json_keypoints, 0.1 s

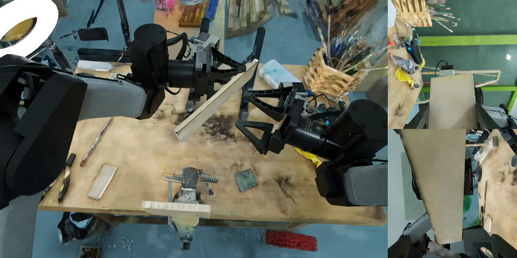R 319 -124 166, 47 88 -2, -6 1 -100, 91. L 400 -116 173, -9 -100 0, -1 0 100, 50. Camera 54 -4 570, 49 -4 -87, -4 -100 2
{"right": {"points": [261.8, -229.2, 168.4, 321.9, -123.9, 221.3, 315.5, -123.2, 110.5]}, "left": {"points": [410.9, 3.3, 172.3, 399.5, -116.1, 207.7, 400.3, -116.3, 137.6]}}

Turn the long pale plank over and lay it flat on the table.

{"right": {"points": [270.9, -229.0, 171.0, 333.1, -125.3, 224.9, 327.9, -124.4, 113.1]}, "left": {"points": [412.9, 9.3, 161.4, 405.0, -110.6, 190.6, 402.8, -110.2, 131.2]}}
